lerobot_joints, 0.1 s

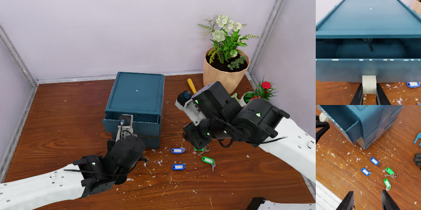R joints 43 66 74 -63 3 6, 223 -121 247, 46 33 -83, 58 -82 0, 37. L joints -61 75 45 -8 -46 -27, 274 63 173, 89 -14 -43, -16 -99 -1, 19. Camera -115 4 776, 65 -6 -76, -9 -100 0
{"right_j1.pos": 43.2, "right_j2.pos": 66.1, "right_j3.pos": 74.3, "right_j4.pos": -62.9, "right_j5.pos": 3.4, "right_j6.pos": 5.6, "right_grip.pos": 40, "left_j1.pos": -61.0, "left_j2.pos": 74.6, "left_j3.pos": 45.4, "left_j4.pos": -7.8, "left_j5.pos": -45.7, "left_j6.pos": -27.5, "left_grip.pos": 21}

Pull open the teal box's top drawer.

{"right_j1.pos": 43.2, "right_j2.pos": 66.1, "right_j3.pos": 74.3, "right_j4.pos": -62.9, "right_j5.pos": 3.4, "right_j6.pos": 5.6, "right_grip.pos": 41, "left_j1.pos": -68.3, "left_j2.pos": 68.2, "left_j3.pos": 42.1, "left_j4.pos": -15.5, "left_j5.pos": -50.7, "left_j6.pos": -33.4, "left_grip.pos": 0}
